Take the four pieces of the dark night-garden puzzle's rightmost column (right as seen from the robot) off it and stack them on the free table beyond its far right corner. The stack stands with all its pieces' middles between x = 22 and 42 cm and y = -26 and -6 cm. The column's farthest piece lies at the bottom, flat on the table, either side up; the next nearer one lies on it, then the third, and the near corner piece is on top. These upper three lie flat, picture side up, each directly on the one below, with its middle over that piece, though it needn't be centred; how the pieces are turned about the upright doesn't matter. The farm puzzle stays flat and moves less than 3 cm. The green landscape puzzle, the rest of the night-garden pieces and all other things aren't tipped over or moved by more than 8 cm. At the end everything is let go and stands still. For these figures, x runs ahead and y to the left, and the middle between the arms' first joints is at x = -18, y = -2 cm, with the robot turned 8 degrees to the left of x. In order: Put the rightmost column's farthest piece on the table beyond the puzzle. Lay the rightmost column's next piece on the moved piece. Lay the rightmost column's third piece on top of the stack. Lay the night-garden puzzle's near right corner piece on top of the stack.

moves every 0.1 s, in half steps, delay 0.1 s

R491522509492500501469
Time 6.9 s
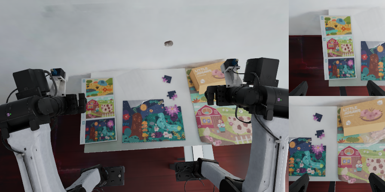C567 R567634308498589545600500506095 L430636298494588546600504505095

R479544520486500499469
R467578535474502498484
R457602547468504496500
R454618556466508497500
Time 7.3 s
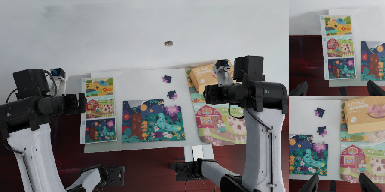C567 R562641310496593536600501509064 L430636298494588546600504505095

R452624560465510495500
R451624562467510494500
R449624564469510494500
R448626560469510494500
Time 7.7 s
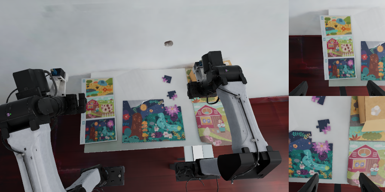C567 R553662319498599515600501509064 L430636298494588546600504505095

R446626560467510494500
R452616552476508496500
R457602547484508497500
R473584518492506497500
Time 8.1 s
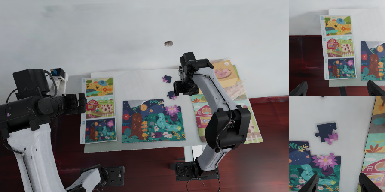C567 R544684328500600497600500507064 L430636298494588546600504505095

R484576501
R493564486
R498558480
R497536490
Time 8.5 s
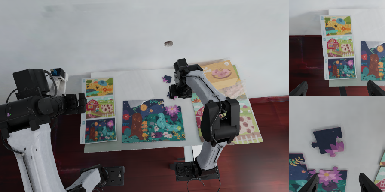C567 R542697328501600494600500505064 L430636298494588546600504505095

R498520494
R496506498
R498502494
R499498492
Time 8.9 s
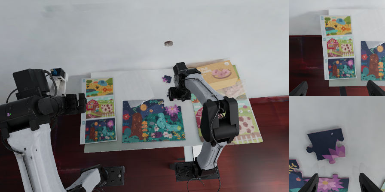C567 R542701328500600496600500505064 L430636298494588546600504505095

R499498490
R501498488
R501498488
R501498488
R501498486
R501498486
R501498486
R501498488
R501498488
R501498488
R498504472498502498464
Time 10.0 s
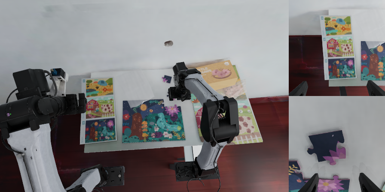C567 R542701328500600496600500505064 L430636298494588546600504505095

R493512456498502498464
R493512460498500498481
R495502484
R498498502
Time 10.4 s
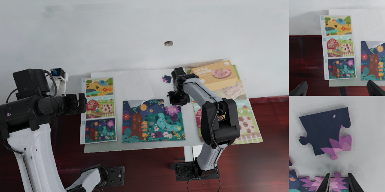C567 R541705322501600493600499505029 L430636298494588546600504505095

R502502498
R502502496
R502500496
R502500496
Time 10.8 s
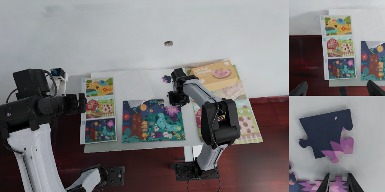C567 R541706322501600495600500505029 L430636298494588546600504505095

R502502494
R504504494
R504506494
R503512492
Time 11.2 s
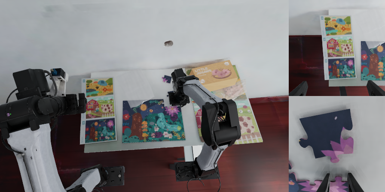C567 R541706322500600495600500505029 L430636298494588546600504505095

R503516490
R503516488
R503516488
R505516488
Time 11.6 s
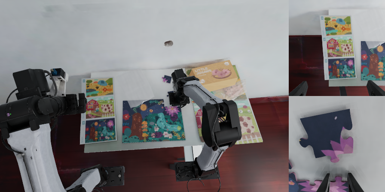C567 R541706322500600497600500505029 L430636298494588546600504505095

R503516488494502496500
R505516488494502496500
R505516488494502498500
R505516488
R505516488
R503516486494500496500
R503516486494500496500
R505516488
R505516488494500498500
R503516488
R503516488494500496471
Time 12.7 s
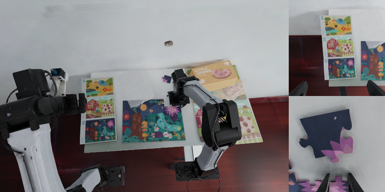C567 R541706322500600497600500504029 L430636298494588546600504505095

R503516488494500496471
R503516488494500498490
R503516488494500498491
R503516486494500498491
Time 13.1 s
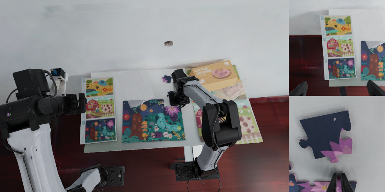C567 R541706323500600498600500504009 L430636298494588546600504505095

R503516486494500498491
R501492492494500498491
R502470498494500498491
R501456514
R498444530
R521454535
R544474527492500499491
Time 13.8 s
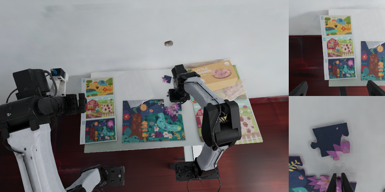C567 R540700327500600499600500504010 L430636298494588546600504505095

R572488529490500497491
R583492542490498497491
R560498556492494499491
R537506561494492498491
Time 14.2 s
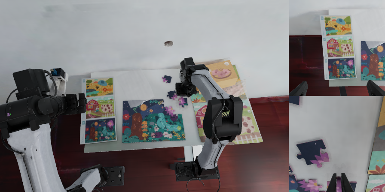C567 R550698334500600498600500501010 L430636298494588546600504505095

R514512549494492498491
R503514538494494498491
R502508520494494498491
R501502514494496498491
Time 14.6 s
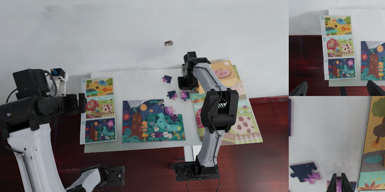C567 R553701344500600497600500502010 L430636298494588546600504505095

R502498504494496498491
R502496500
R504496496
R504496498
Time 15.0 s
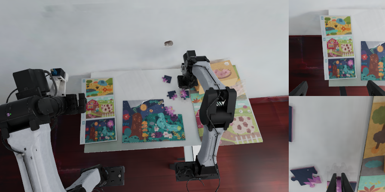C567 R553701345500600497600500503010 L430636298494588546600504505095

R504496500
R502498500
hold
hold
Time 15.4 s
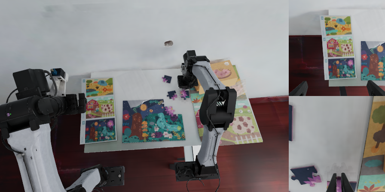C567 R553701345500600496600500503010 L430636298494588546600504505095

R502506504
R503512510
R503518514
R503520514
R503516516
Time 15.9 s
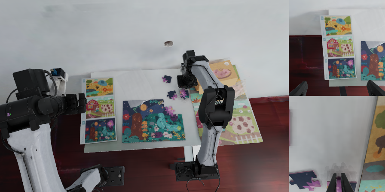C567 R553703346501600495600500503010 L430636298494588546600504505095

R503514516
R503510516
R505508514
R505504512
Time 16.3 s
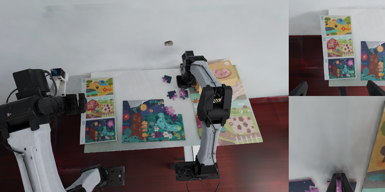C567 R553706348501600494600500504010 L430636298494588546600504505095

R505502512
R505502510502498500519
R505500508502498500519
R504500506502500500516
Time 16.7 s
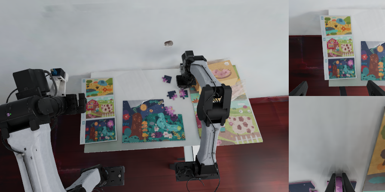C567 R553706348501600495600500504019 L430636298494588546600504505095

R504502504
R504502504
R504502502
R504502502
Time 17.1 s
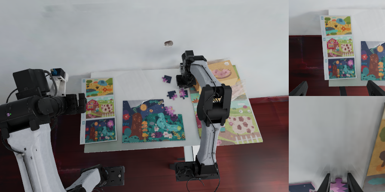C567 R553706349501600496600500504028 L430636298494588546600504505095

R504480506
R505460510
R505438508
R506430498
R501446460492500499500
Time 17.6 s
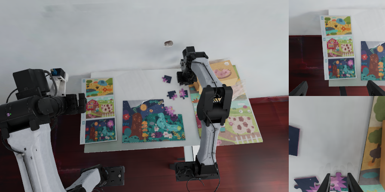C567 R553700352500600499600500504028 L430636298494588546600504505095

R495458428492500499500
R480472393494500500500
R467474380
R453480389510500501500
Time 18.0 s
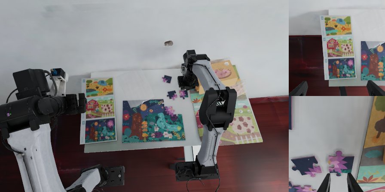C567 R552698338501599490600499504028 L430636298494588546600504505095

R450492399514502501500
R466506418514504501500
R481514429512506501500
R492512452512506501500
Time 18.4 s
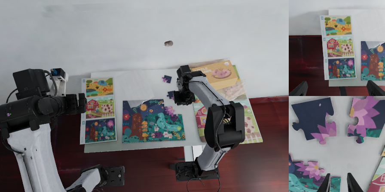C567 R546699318502599490600499507028 L430636298494588546600504505095

R497508462512504501500
R497500482512504503500
R497494490510502501500
R496490502510502501500
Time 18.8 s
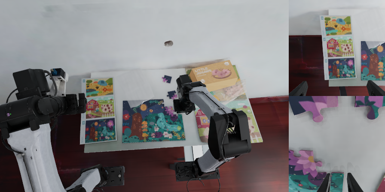C567 R546702310502600491600499505028 L430636298494588546600504505095

R496488502508502501500
R496488500506502502500
R496486500
R496486500
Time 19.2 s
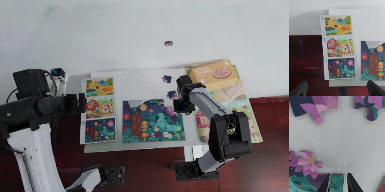C567 R546703311501600493600499505028 L430636298494588546600504505095

R498486498
R498486498
R496486498
R498488498
R498486498
R498486498
R498486498
R498486498
R497494490
R499502482
R498512480
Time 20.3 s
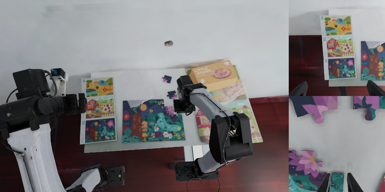C567 R546702310501600495600499504028 L430636298494588546600504505095

R499514488
R498512498
R498510500
R498508500
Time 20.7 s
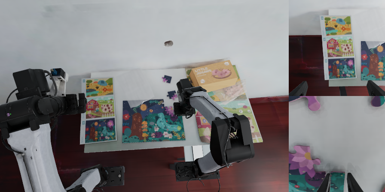C567 R546704307501600494600499504028 L430636298494588546600504505095

R498508498
R498508498
R498508498
R498506500
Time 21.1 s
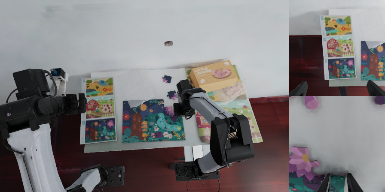C567 R546706307501600495600499504028 L430636298494588546600504505095

R498504500
R498504500
R498504500
R498504500
R498504500
R498504500
R498504498
R500504498
R500504498
R500504498
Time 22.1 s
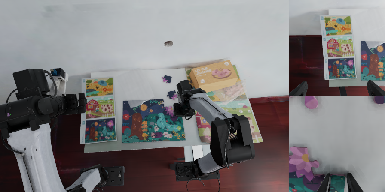C567 R546706307501600495600499504028 L430636298494588546600504505095

R500504498
R500504496
R500504496498502500483
R500504496498502500483
R502504498498502498490
R502504498498502498490
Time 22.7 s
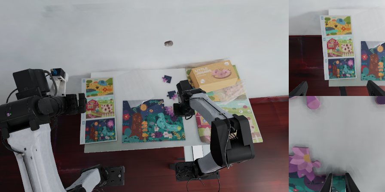C567 R545706307500600496600500504021 L430636298494588546600504505095

R502504498498500498490
R502484506
R503464514
R502450528
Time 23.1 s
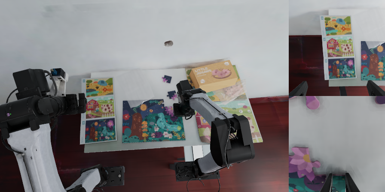C567 R545706307500600496600500503021 L430636298494588546600504505095

R503442538
R522456550
R542476557492500497490
R568488577490498497490
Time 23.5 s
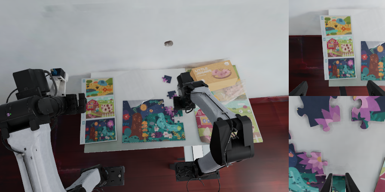C567 R545698315500600499600500503021 L430636298494588546600504505095

R579490594492496497490
R564496597494494498490
R545504591494492498490
R523514566492490499490
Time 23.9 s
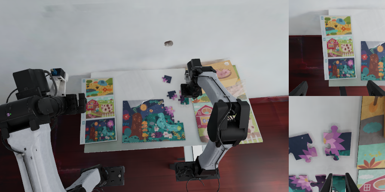C567 R555697333500600499600500500021 L430636298494588546600504505095

R512520551490492499490
R508514529492494499490
R509508517492496499490
R510504503494498498490
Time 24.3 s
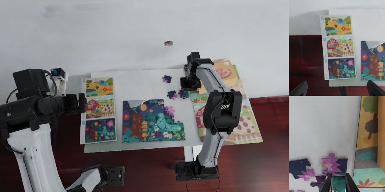C567 R556700342500600498600500503021 L430636298494588546600504505095

R510500501494498498490
R510502499
R510502499
R510504499
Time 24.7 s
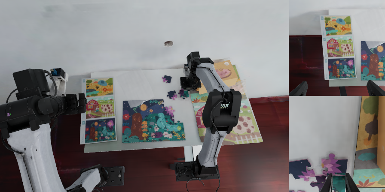C567 R556700342500600497600500503021 L430636298494588546600504505095

R510502501
R510504501
R510504501
R510504501
R510502501
R510502501
R510502499
R510502497
